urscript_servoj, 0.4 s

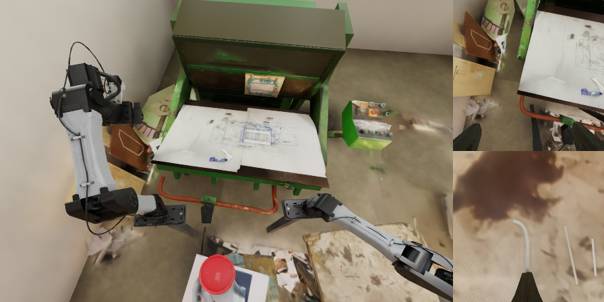R joints -137 160 120 -15 21 31, -500 -691 76, -63 -10 -77, -11 99 -4, 1. L joints 13 77 99 -84 6 11, 277 357 479, 48 0 -88, 1 -100 0, 92. Camera -149 30 1021, 46 -1 -89, -4 -100 -1
servoj([-2.3959, 2.7943, 2.0921, -0.2635, 0.3673, 0.5325]) # right
rq_move(251) # right
servoj([0.2324, 1.3476, 1.7266, -1.4599, 0.1098, 0.1941]) # left
rq_move(0) # left

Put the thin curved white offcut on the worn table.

servoj([-2.4050, 2.9755, 2.2357, -0.2905, 0.4138, 0.5574]) # right
rq_move(255) # right
